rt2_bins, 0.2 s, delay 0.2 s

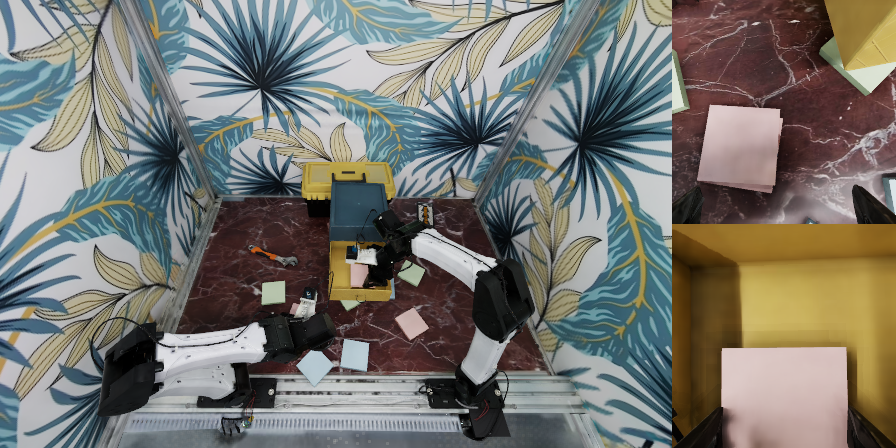R 305 -48 110, 0 46 -89, 100 -3 -2, 74. L 160 122 78, 57 -13 -81, -21 -98 1, 93. Camera -131 63 877, 64 -2 -77, 0 -100 2

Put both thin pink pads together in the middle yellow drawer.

0 128 128 128 128 128 128 101 135 136 129 129 126 141 0
